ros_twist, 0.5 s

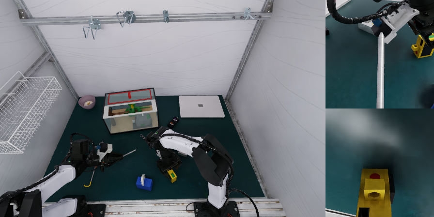R 159 -107 59, -29 -16 -94, 52 -86 -1, 63. L 213 145 124, 24 -93 -26, -97 -25 0, 16. Camera -129 -75 856, 67 0 -74, -2 -100 -2

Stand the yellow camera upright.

right_twist: {linear: {x: 0.000, y: -0.001, z: -0.002}, angular: {x: 0.00, y: 0.00, z: -0.01}}
right_gripper: {position: 0.064}
left_twist: {linear: {x: 0.000, y: 0.000, z: 0.000}, angular: {x: 0.00, y: 0.00, z: 0.00}}
left_gripper: {position: 0.000}
